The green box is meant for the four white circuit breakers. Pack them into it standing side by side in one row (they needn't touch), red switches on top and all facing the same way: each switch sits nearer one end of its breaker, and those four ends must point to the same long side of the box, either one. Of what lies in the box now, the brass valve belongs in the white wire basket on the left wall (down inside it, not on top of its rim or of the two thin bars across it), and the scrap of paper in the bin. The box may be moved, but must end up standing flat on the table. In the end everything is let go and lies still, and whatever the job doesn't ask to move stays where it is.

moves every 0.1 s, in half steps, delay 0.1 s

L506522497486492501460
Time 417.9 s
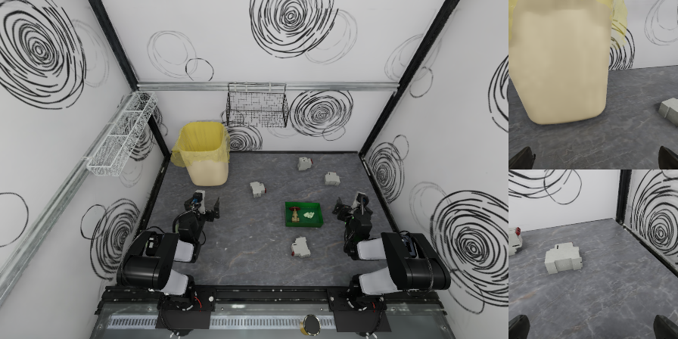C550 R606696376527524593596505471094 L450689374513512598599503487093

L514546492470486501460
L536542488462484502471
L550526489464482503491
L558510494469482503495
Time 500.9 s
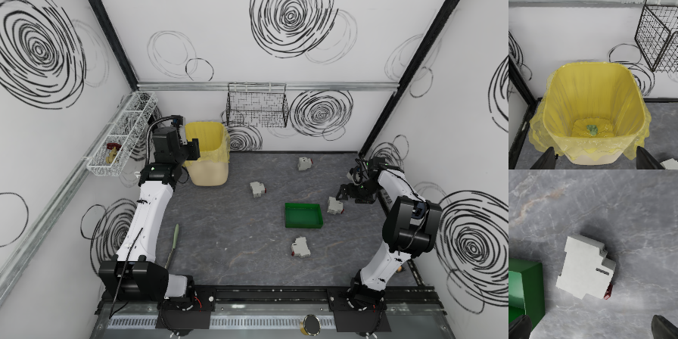C550 R603699378473595518596526505090 L440628395499537593600500501059

R489520512530438519500
R487526511529438518500
R487532511528438520500
R483536509528440520500
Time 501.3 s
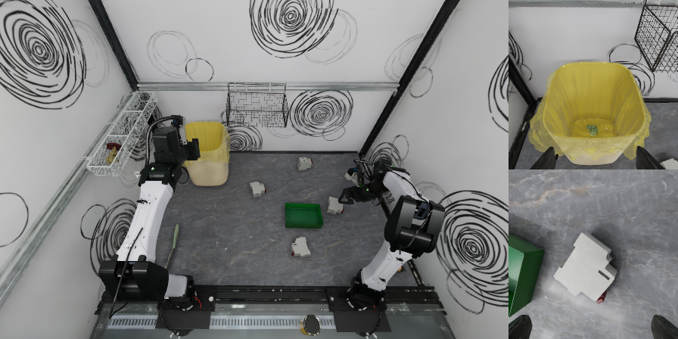C550 R604699378465591521590527534090 L440628395499537593600500501059

R483534511530440521500
R483530511532442520500
R483528511534442521500
R482526513534444521500
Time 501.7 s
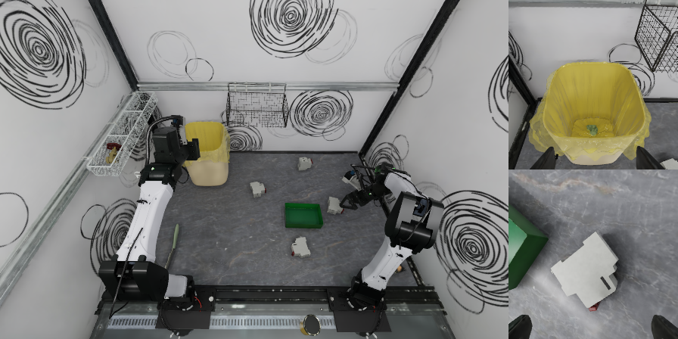C550 R604702378456587519576525560090 L440628395499537593600500501059

R480526512536444522500
R480522512536448522500
R480518512537450523500
R480516512536454522500
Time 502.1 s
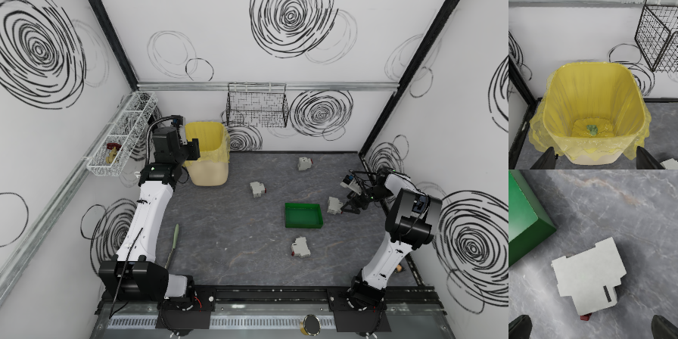C550 R604706378447583518556518581090 L440628395499537593600500501059

R478518511536456522500
R479514509527468522500
R483510506516480520500
R484506507508490518500
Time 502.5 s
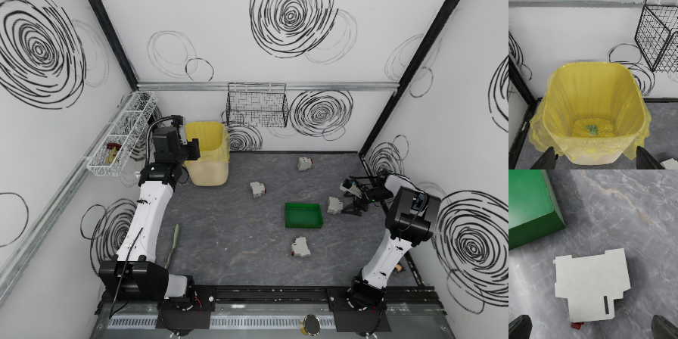C550 R603708379441579518538507592090 L440628395499537593600500501059

R485504506505496516500
R485506503502500517500
R486508501501500519500
R487508502500502516500
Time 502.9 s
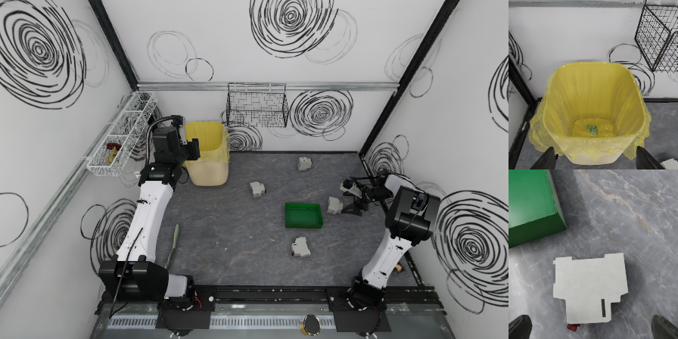C550 R602707380439577519535505594090 L440628395499537593600500501059

R490506501500502512500
R491500500501502507500
R494498499
R497502498
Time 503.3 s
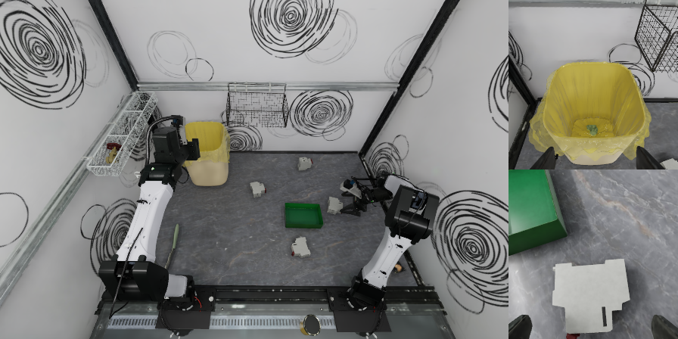C550 R601708380435573519535507593090 L440628395499537593600500501059

hold
hold
hold
hold
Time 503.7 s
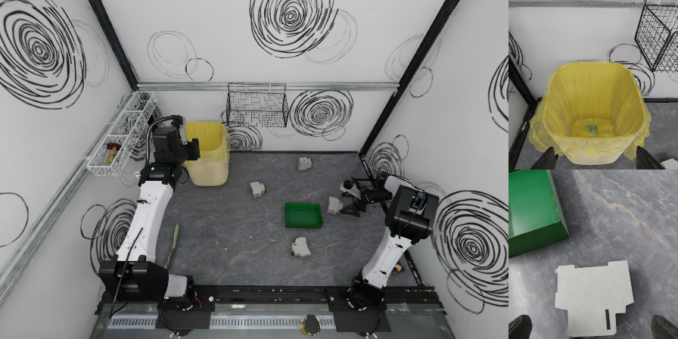C550 R601708380434573519535508593090 L440628395499537593600500501059

R502506505512488500500
R501512507524476502500
R493524508521478503500
R491534509515486502500
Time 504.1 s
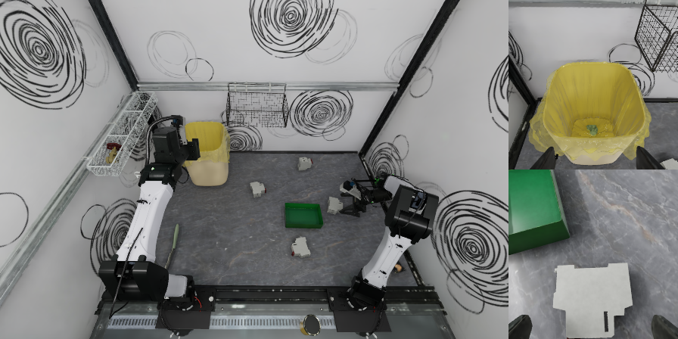C550 R600709380433572519530503595090 L440628395499537593600500501059

R489534508509492500500
R488530505506494501500
R490526506
R488524505
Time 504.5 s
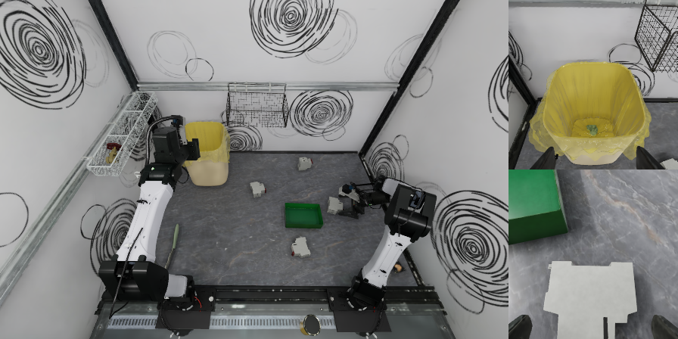C550 R600713380432571521528498596090 L440628395499537593600500501059

R486522504499496502500
R485522503
R486522501
R487518499
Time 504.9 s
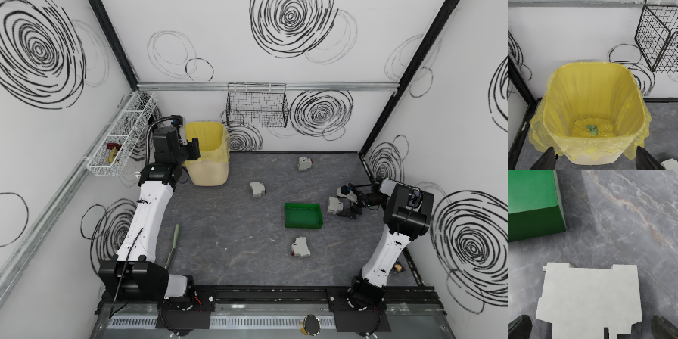C550 R599716381432570520526498596090 L440628395499537593600500501059

R491514500
R493510501
R493508501
R493508501
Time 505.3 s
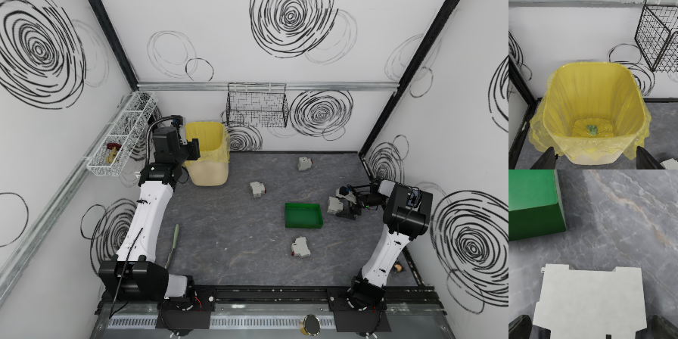C550 R598717381432570520526497597090 L440628395499537593600500501059

R492508498
R494508499
R496504500
hold
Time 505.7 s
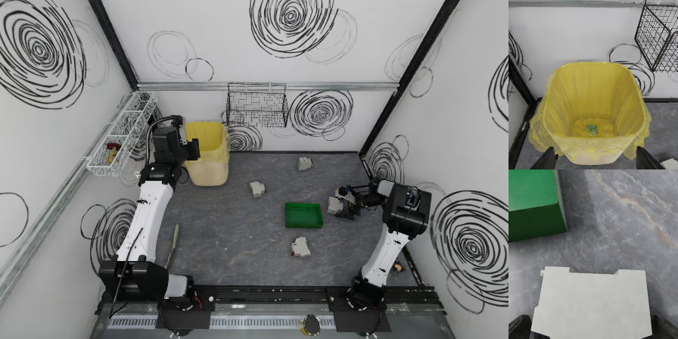C550 R597718381431570519525498597090 L440628395499537593600500501059

hold
hold
hold
R500500500500500500460
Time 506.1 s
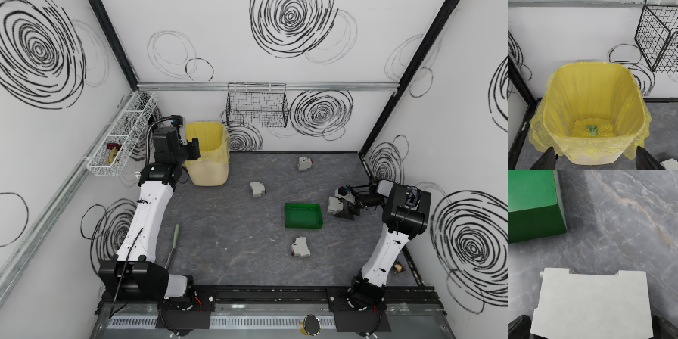C550 R597718381431570519526499597090 L440628395499537593600500501059

R500500500500500500460
R500500500500500500460
R500500500500500500460
R500500500500500500460
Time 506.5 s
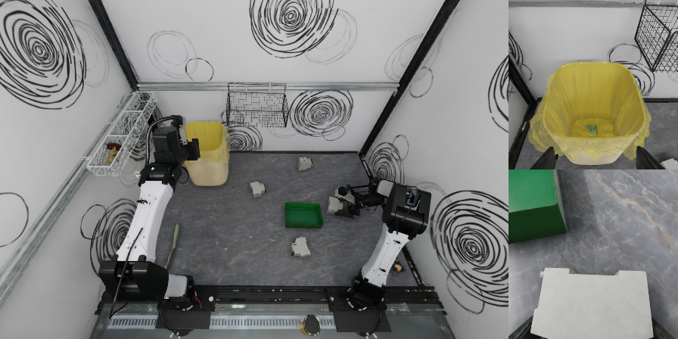C550 R597718381431570519526499597073 L440628395499537593600500501059

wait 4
R506484494494500490490
R514470487487502482490
R514454487487502465490
R514440487487500449490
R511428485490500440490
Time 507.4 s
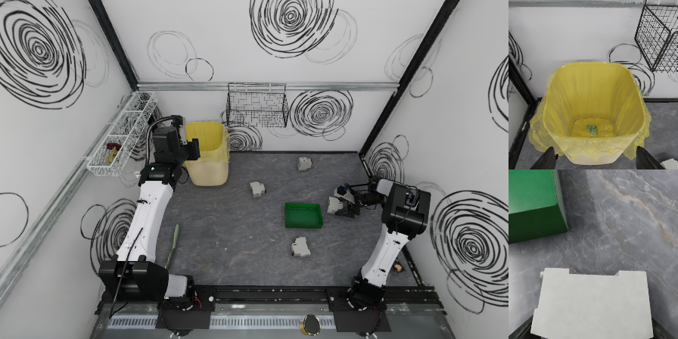C550 R597717380436575516525501597073 L440628395499537593600500501059

R509420489494500437490
R507422488498500437490
R507426488499502436490
R504432484499502436490
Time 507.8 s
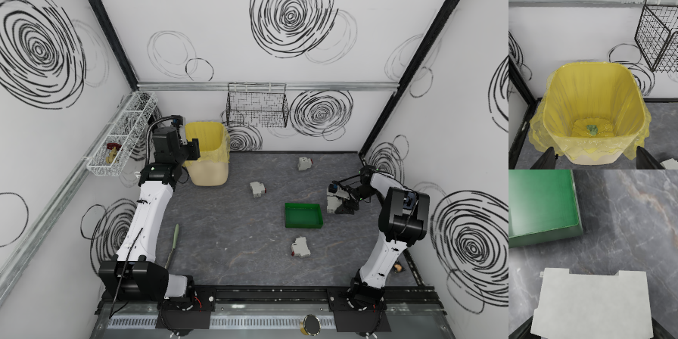C550 R594710378457590509521500598073 L440628395499537593600500501059

R504434481499504436490
R503432483500504434490
R504430484503504433490
R503428486506504432490
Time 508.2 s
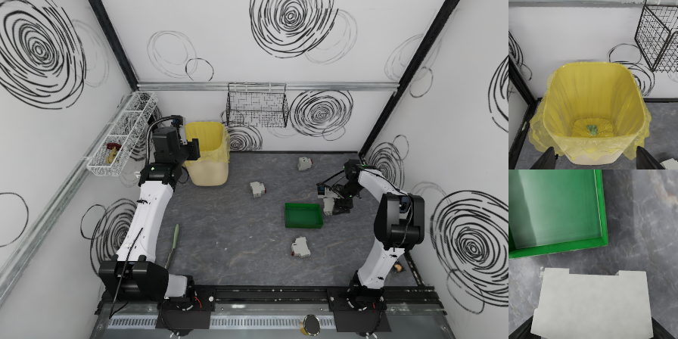C550 R589705374483599503517500599073 L440628395499537593600500501059

R504426484507504430490
R503428483508504431490
R502428485508502431490
R497436485509502434490
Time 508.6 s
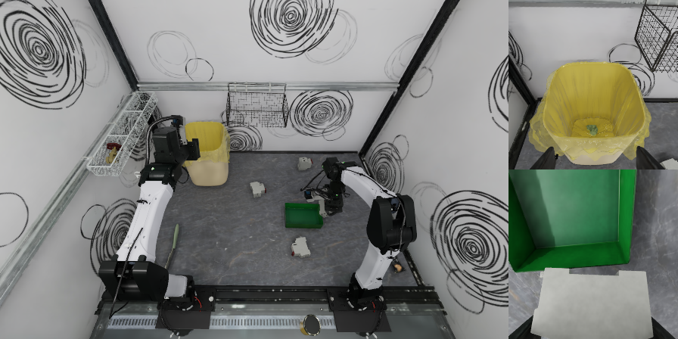C550 R582701370511599500512499599073 L440628395499537593600500501059

R497444489508500436490
R510460494508502449490
R515472497505502455490
R516474500506502460490
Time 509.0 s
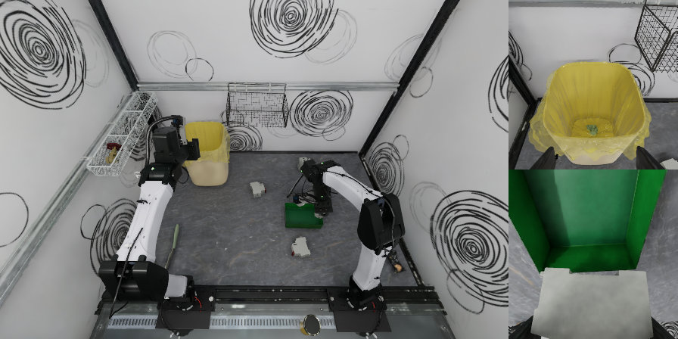C550 R575697367532595501508496600073 L440628395499537593600500501059

R513472505508500461490
R508474507508496465490
R509472505508496470490
R515472506507496472490
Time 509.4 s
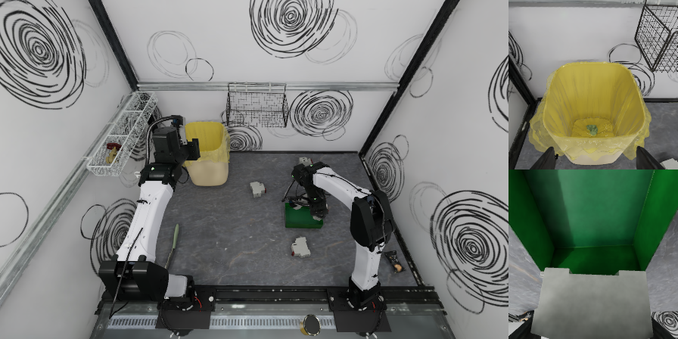C550 R573699366542591500508497600073 L440628395499537593600500501059

R518474508507496472490
R516476509507494472490
R516476509506494473490
R520472509506494476490
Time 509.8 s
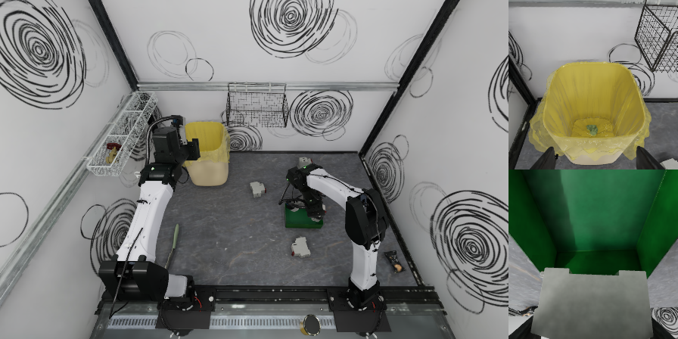C550 R571700365547588499507497600073 L440628395499537593600500501059

R525466512509496480490
R528464511508496482490
R528464511508496482490
R526464510507496483490
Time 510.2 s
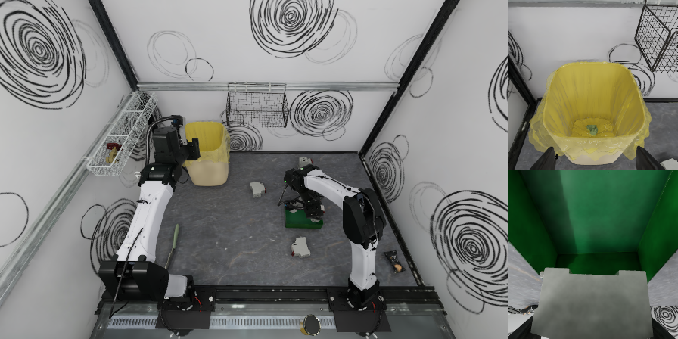C550 R571700365550587500507497600073 L440628395499537593600500501059

R524468511506496485490
R520476509507496488490
R515484506505496491490
R510490503503498495490
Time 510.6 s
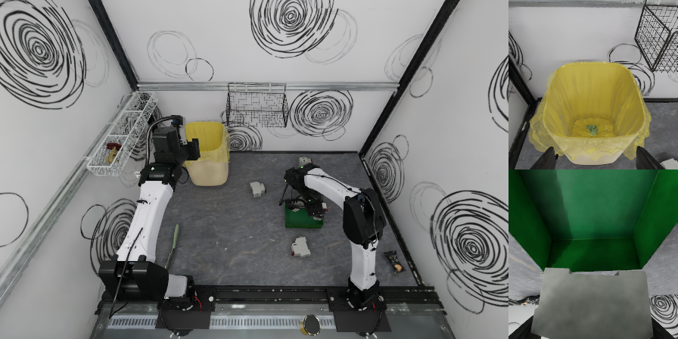C550 R573697366554584502505495600073 L440628395499537593600500501059

R505492503
R502494501
R497496501
R497496501
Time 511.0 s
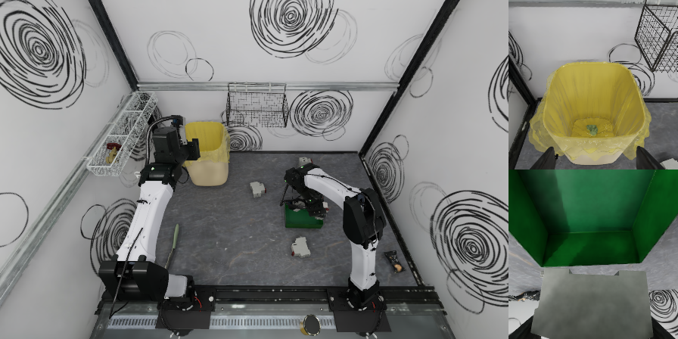C550 R574697366556583503504494600073 L440628395499537593600500501059

R497496501
hold
R497496501
R497496501
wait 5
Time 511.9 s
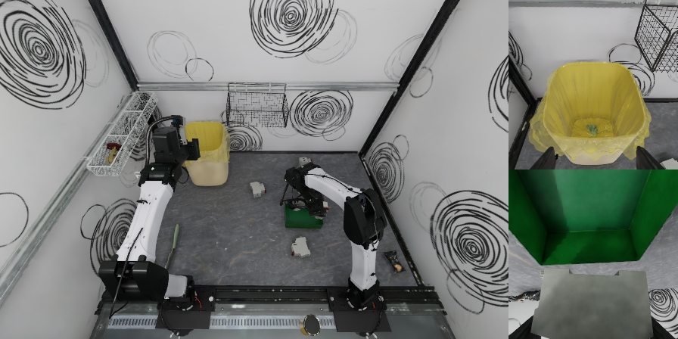C550 R574696366556583503504493600073 L440628395499537593600500501059

hold
R497502496503514506490
R495502493507530513490
R491502491510542519490
R493502492512550523490
R493502492512554523490
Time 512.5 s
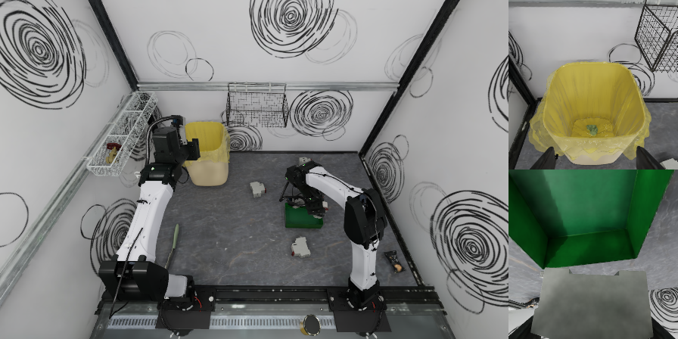C550 R573696366552585501515490598073 L440628395499537593600500501059

R492500493512556523490
R490498494514556524490
R489498491512556523490
R489498491511556525490
